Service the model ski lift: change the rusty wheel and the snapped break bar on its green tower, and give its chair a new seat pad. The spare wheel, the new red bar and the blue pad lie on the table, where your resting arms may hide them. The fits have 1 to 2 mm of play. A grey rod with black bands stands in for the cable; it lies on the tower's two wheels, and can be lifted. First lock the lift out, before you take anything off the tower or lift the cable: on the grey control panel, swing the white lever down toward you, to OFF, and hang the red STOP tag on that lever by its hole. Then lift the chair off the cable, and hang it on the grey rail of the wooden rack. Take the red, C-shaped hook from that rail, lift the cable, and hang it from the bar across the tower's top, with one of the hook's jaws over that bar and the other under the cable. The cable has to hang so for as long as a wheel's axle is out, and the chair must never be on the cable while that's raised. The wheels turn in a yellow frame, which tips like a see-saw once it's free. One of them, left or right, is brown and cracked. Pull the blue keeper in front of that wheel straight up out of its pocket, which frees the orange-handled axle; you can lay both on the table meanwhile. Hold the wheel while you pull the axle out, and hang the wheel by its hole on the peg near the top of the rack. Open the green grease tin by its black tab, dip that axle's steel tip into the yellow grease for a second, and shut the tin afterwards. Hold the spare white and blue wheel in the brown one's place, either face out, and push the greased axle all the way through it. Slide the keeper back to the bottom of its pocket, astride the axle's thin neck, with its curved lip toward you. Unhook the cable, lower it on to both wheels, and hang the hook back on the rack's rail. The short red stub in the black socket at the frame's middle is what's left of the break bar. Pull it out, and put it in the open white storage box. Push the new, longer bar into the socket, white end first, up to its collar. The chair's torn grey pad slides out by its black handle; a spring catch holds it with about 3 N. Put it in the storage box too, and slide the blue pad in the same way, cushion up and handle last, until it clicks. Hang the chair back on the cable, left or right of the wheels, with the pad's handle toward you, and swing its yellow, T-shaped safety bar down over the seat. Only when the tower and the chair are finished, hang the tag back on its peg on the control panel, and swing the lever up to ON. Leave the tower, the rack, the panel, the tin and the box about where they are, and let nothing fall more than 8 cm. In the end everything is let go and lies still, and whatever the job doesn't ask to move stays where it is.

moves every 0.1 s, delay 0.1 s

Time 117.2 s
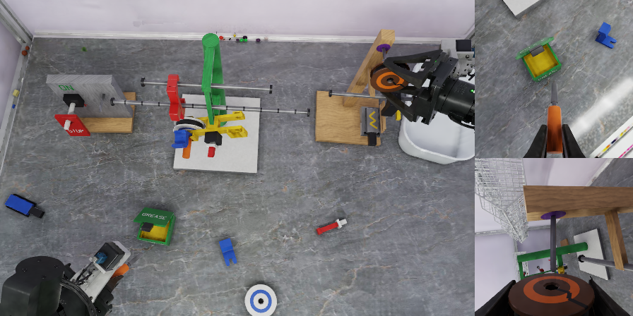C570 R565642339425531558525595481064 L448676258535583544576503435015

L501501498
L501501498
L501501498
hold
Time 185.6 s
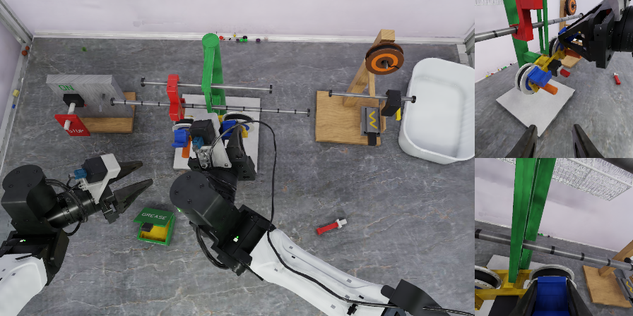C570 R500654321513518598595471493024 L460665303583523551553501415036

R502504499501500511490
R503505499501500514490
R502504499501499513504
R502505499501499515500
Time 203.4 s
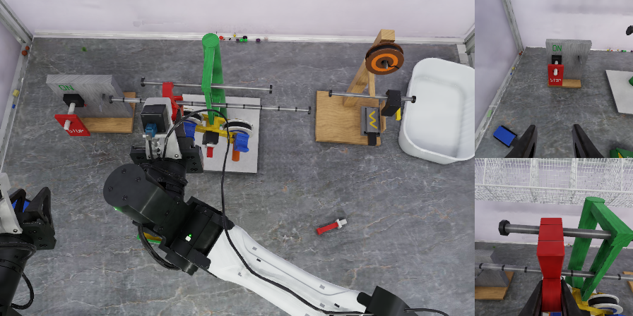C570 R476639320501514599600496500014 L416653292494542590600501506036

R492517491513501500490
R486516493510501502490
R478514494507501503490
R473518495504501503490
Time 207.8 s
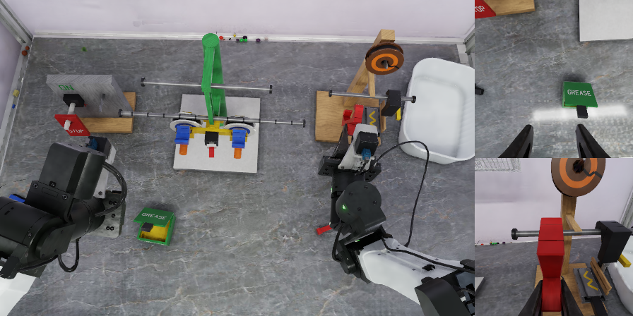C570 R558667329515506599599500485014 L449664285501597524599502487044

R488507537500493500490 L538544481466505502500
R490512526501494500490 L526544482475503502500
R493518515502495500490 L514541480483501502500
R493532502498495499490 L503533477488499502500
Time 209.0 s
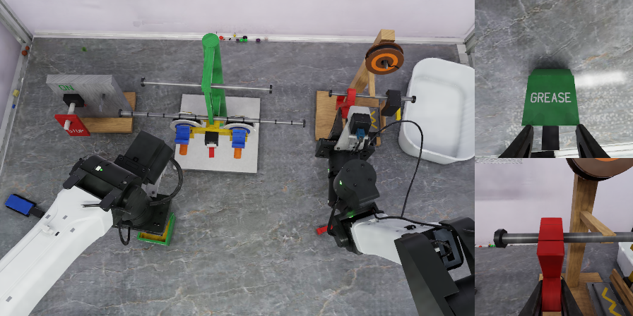C570 R557672338511505599599501489014 L459682283500600499598500481044

R495505500499497499490 L495503485492500503500
R495504501499497499490 L495503485492500503500
R495505500499497499490 L495503485492500502500
R495504501499497499490 L495503486492500502500
R495504500499497499490 L495503485492500502500
R495504501 L495503485492500503500
R495505501499497499490 L495503485492500503500
R495504500499497499490 L495503485492500503500
R495504500499497499490 L495504485492500503500
R495505501499497499490 L495504485492500503500
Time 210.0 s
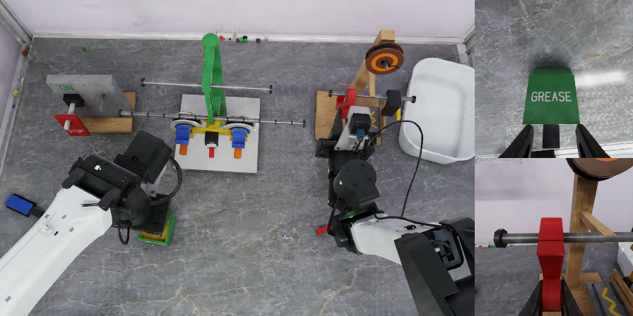C570 R557672338511505599599500489014 L459681283500600498598500481044

R495505500499497499490 L495504486493500502500
R495504500499497499490 L495504486493500503500
R495504501499497499490 L496504486492500503500
R495504501499497499490 L496504485492500503500
R495504501499497499490 L496504485492500502500
R495504500499497499490 L495504485492500503500
R495504500499497499490 L495505485492500503500
R496504500 L495504485492500503500
R496505500 L495505485492500503500
R496504500 L495505485492500503500
R496504500 L495504485492500503500
R496504500 L495505485492500503500
R497504501499498500531 L494506483492500503500
R497504500499498500531 L492507480491500503500
R496499487501499501524 L492508480491500503500
R497493474504501502500 L492508480491500503500
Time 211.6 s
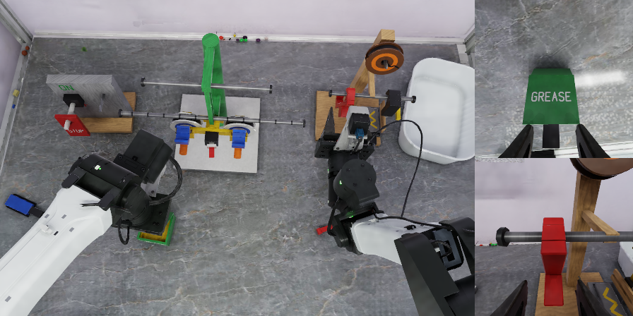C570 R556673337510505599600500490043 L459681283500600498598500481044

R495503462499499501500 L493506482491500503500
R491509458496497501500 L494505483492500503500
R499509458490495500500 L494505483492500502500
R509509459485494499500 L494505483492500503500
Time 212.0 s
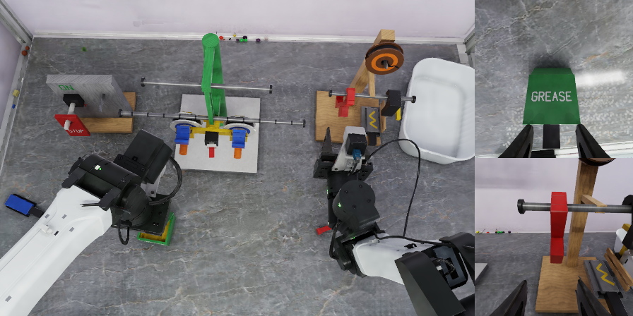C570 R554676325507512599600497494044 L459682282500600498598500482044

R514501460484493500500 L494505483492500503500
R514498462483492500500 L494505483492500503500
R513504464481491499500 L494505483492500502500
R511511464479490497500 L494505484492500503500
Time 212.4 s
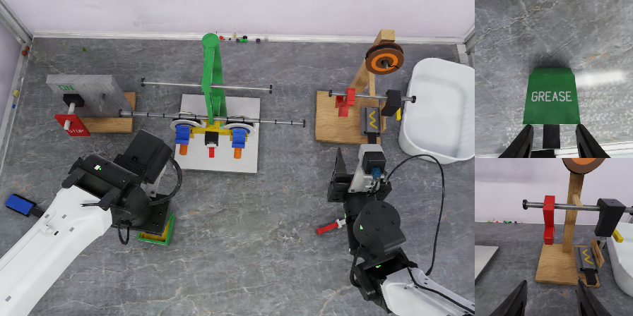C570 R559668313501520598600498500044 L459682282500600498598500482044

R509510466479489496500 L495505485493500502500
R507507468480489496500 L495504486493500502500
R506507467479488496500 L495504486493500502500
R505505466479488497500 L495504486493500502500
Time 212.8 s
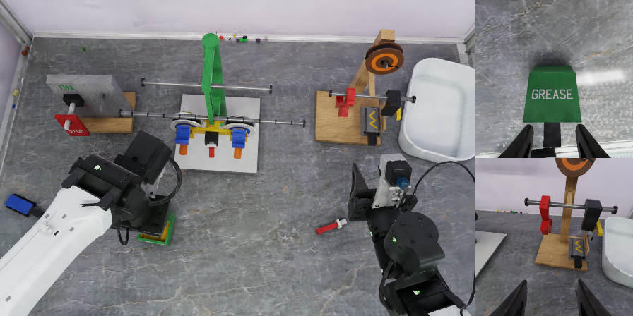C570 R563663303493532595600498508044 L459682282499600497598500482044

R505502465479487497500 L496505487494500502500
R505501462479487497500 L496505487494500502500
R508495464482488498500 L496505487494500502500
R510488466484489499500 L496505488494500502500
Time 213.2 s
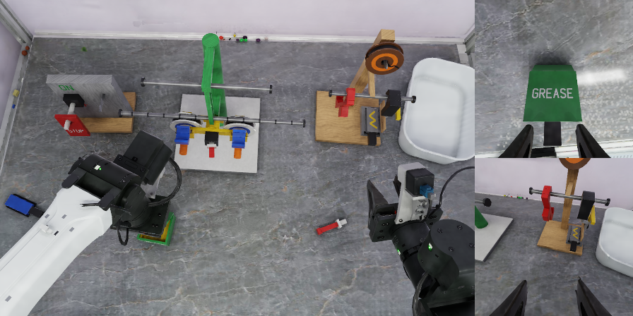C570 R567658294486544589599498516044 L459682281499600497598500482044

R510488474488492499500 L496505488494500502500
R506489481490494500500 L496505488494500502500
R499499488492494500500 L496504488494500502500
R497504493494495500500 L496505488494500502500
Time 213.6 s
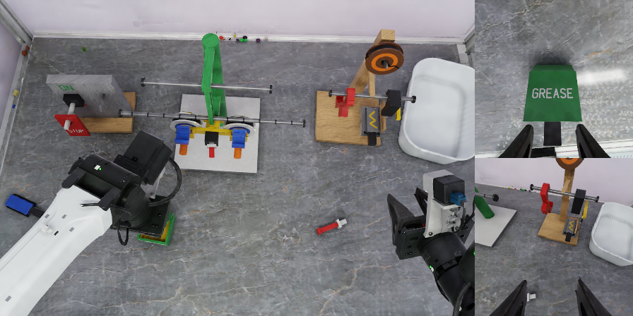C570 R572652288484551585598499520044 L459682281499600496598500482044

R496504496496496500500 L496504488494500502500
R497501499498498501500 L497504489495500501500
R497498501 L497505490495500501500
R498497502 L497504490495500501500
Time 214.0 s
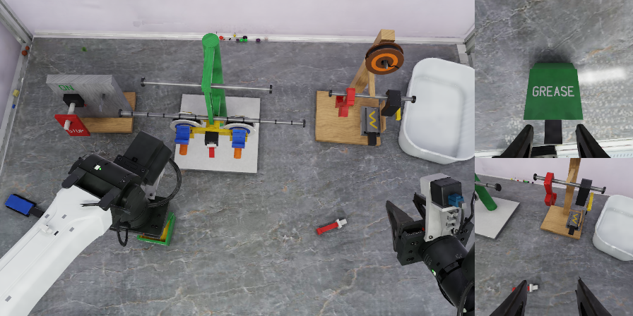C570 R571654287482554582598499522044 L458682281499600495598500482044

R498497502 L497505490495500501500
R498496502 L496505490495500502500
R498497502 L496505490495500502500
R498496502 L496505491495500502500
R498496502 L496504490495500502500
R498496502 L496504490495500502500
R498496502 L497504491495500502500
R498496502 L497505491495500501500
R498496502 L497505491496500501500
R499497502 L497505491496500501500
R499499502 L497505491496500502500
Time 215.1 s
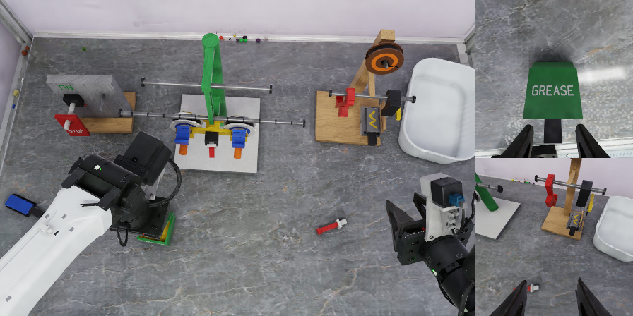C570 R571653287481553583597500523044 L458682280499600495598500482044

L497504492496500501500
L497504492496500501500
L497504492496500501500
L497504492496500501500
L497504492496500501500
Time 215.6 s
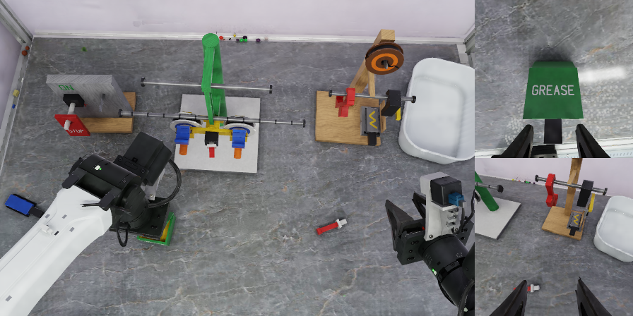C570 R571654287481554582597500523044 L458682280499600495598500482044

L497504492496500501500
L498503494497500501500
L498502496
L499501497
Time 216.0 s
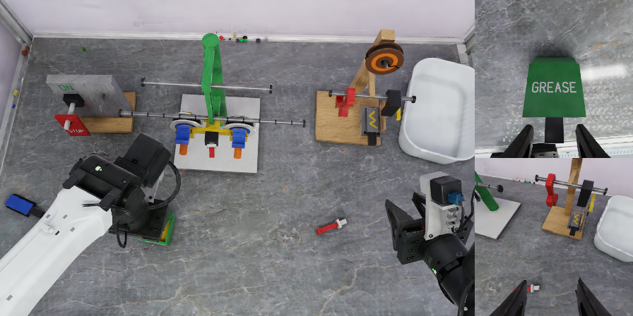C570 R570653287481554582597500523044 L458682279498600493598500482044

L499501498
L499501498498500501468
L499501498499500501468
L499501498499500501483
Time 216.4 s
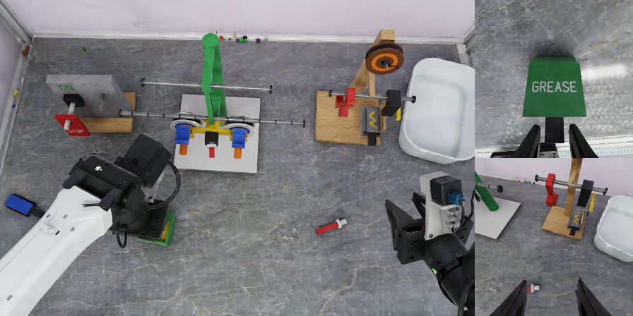C570 R570653287481554582597500523044 L458682279498600492598500482018

L499501499499500501495
L499501499499500501495
L499501499499500501495
L503499507510499499505
L506497515522498498500
L506499512529497496500
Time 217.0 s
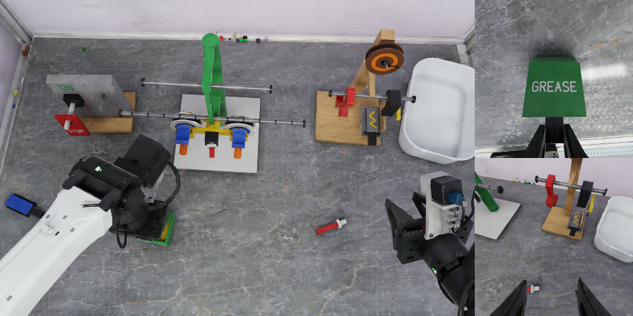C570 R570653287481553582597500523044 L457683278499600496598500482018

L506499512533497496500
L505499513535497495500
L505498513535497494500
L505498512535496494500
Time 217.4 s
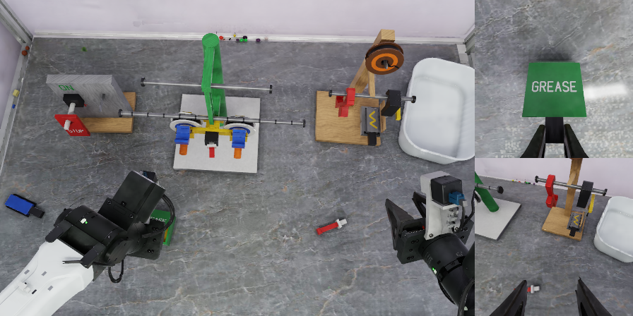C570 R570653287481553582597500523044 L457686275504598521598500482018

L505497512535496494500
L505496513536495493500
L505495514536495492500
L506494515537495491500
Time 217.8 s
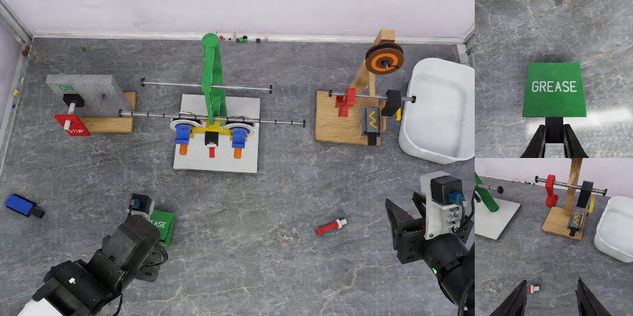C570 R570653287481553582597500523044 L456691273508588547598501481018

L507492515537495490500
L506496512533496490500
L505500508530497491500
L504501505522498493500
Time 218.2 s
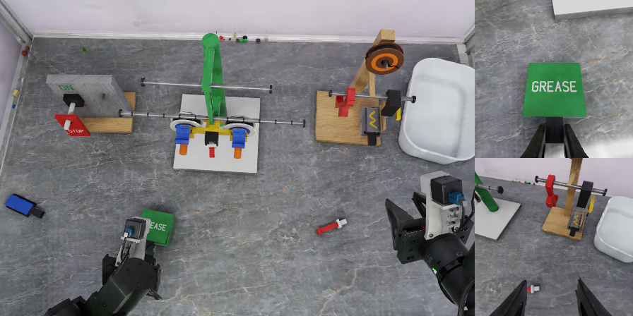C570 R570653287481553582597500523044 L456696272513572569598501480018

L504503503516498496500
L504497504510498496500
L505494505507498496500
L502495504504499498500
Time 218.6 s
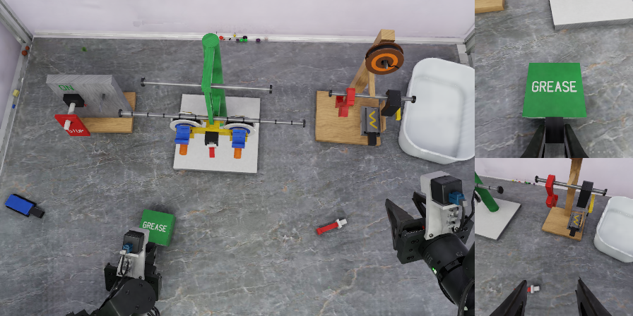C570 R570653287481553582597500523044 L456697272514564576598501481018

L500498503502500499500
L500498502
L501497502
L501497502
L501498502
L501498502
L501498502
L501497502
L501497502
L501497502
L501498502
L501498502
L501498501
L501498501
L501498501
L501498501
L501498501
L501498501
L501499501
L501498501
L501498501
L501498501
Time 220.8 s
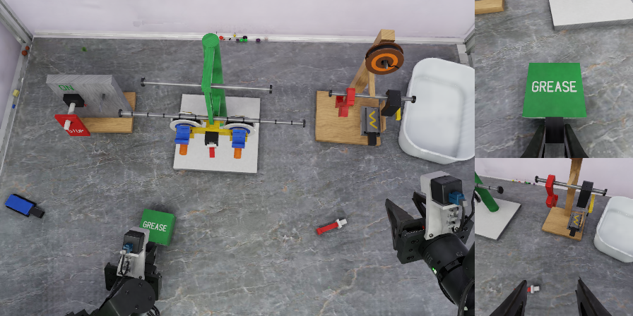C570 R570653287481553582597500523044 L456697272514564576598501481018

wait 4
R497505506501507500500 L501499501502500499525
R494511512502515501500 L501499501501500500525
R477511514504517502495 L494492493500496501515
R468512512505517503495 L488482486500492501500
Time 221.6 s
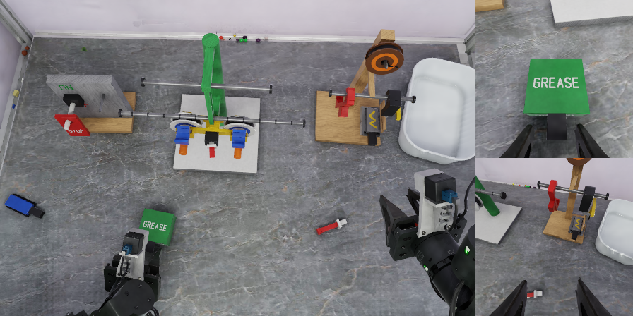C570 R565653289483551584598500520043 L455699271513565575598503481042

R457506513507517504500 L498473479501500501500
R451499514509517506500 L509465477501508500500
R447502514508518505500 L502462491501510501500
R446502514509518505500 L490460507502507501500
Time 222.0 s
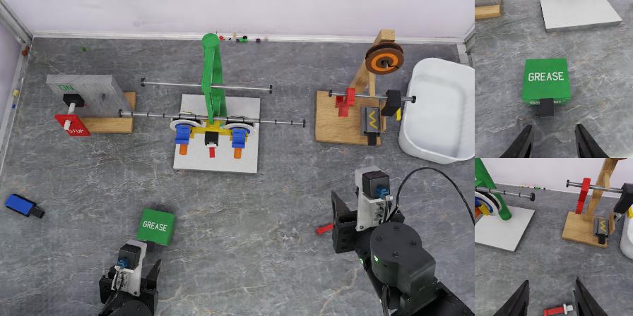C570 R543659292485551585599501517040 L458689265522562575596499473042

R446501515509518505500 L482454522504505500500
R446502514509518505500 L487448526506508499500
R446504513509517504500 L491446528507512500500
R445505512509516503500 L494445528507514500500
